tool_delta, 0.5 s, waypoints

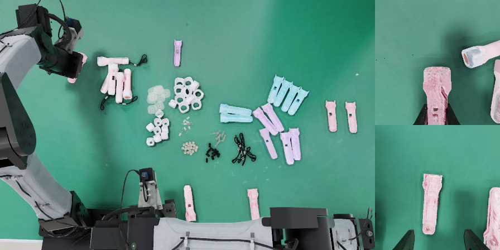R -83 764 24, -4 94 33, 99 -1 15, 56. L -323 773 412, 9 96 28, 96 0 -29, 18. Camera 819, -1 95 30, 100 1 0

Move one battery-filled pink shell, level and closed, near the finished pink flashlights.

R502496497500502501499 L508506519500502500487
